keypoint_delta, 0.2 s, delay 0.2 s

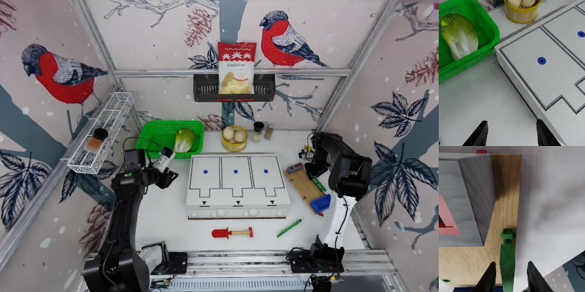R 488 828 490, 10 97 -20, 92 -2 38, 34. L -205 662 412, 40 71 58, 83 0 -56, 50. Camera 878, 0 76 65, 100 0 0

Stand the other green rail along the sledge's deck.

R501494499499501502500501501 L500500500504500497496500503
